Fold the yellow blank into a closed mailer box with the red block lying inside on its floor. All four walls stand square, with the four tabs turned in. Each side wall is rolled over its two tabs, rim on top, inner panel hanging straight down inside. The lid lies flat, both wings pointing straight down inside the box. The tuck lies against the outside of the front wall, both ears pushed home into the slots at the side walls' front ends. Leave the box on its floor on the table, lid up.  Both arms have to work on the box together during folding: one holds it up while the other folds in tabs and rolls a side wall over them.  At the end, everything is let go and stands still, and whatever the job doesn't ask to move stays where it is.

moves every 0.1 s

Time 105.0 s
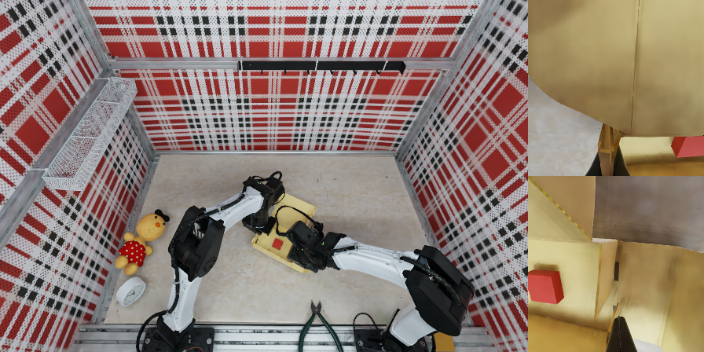C551 R527717334481593531587530461000 L495716356498600499588501453004

R491498509502503500500
R497500504
R498500503
R512497500
R526494497
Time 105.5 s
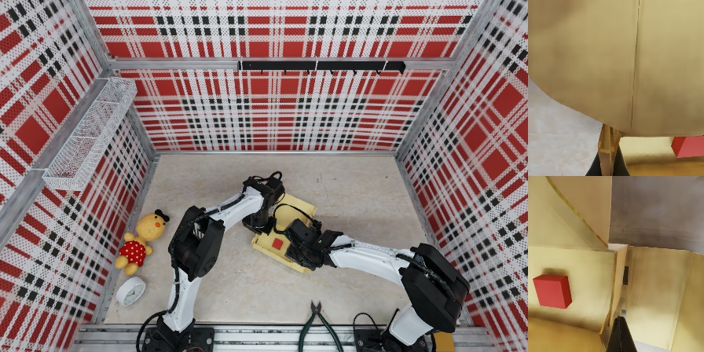C551 R527717335482593531587530460000 L495716356498600499588501453004

R530479494
R527462494
R521468491498498503522
R520481488494496504522
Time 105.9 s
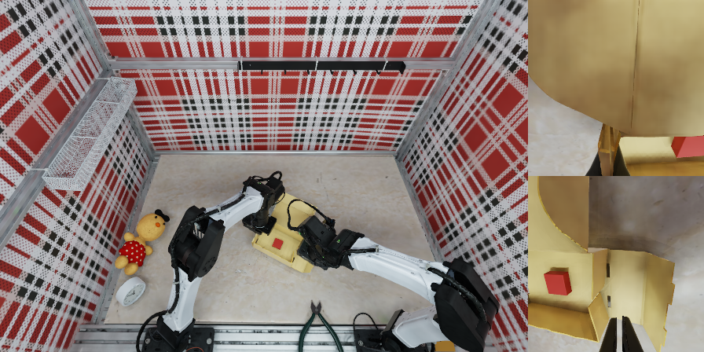C551 R535708334480592534585534459014 L495716356499600500588501453004

R520495487492495504515
R514502487492494502500
R511505485492494502500
R509503487494494503500
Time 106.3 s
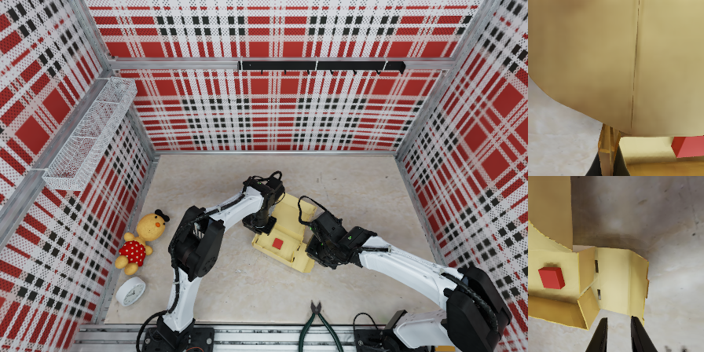C551 R539707332476593527585534459021 L495716356499600500588501453004

R510502488494495504500
R510500489495495504500
R508500489495495504500
R509501489495495504500
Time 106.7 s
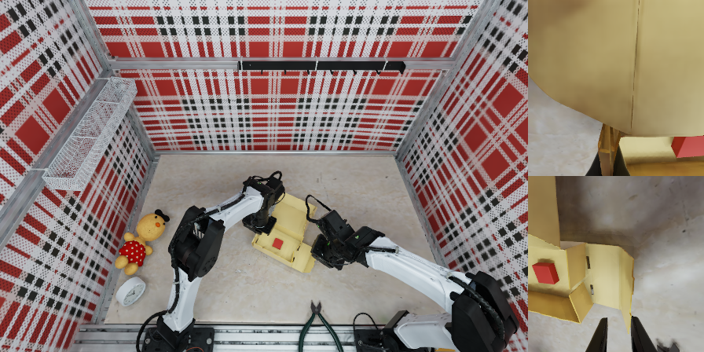C551 R542707330472593523584535459021 L495716356499600500588501453004

R507501489496495503500
R505501491497496502500
R502501492498496502500
R501501494498497501500
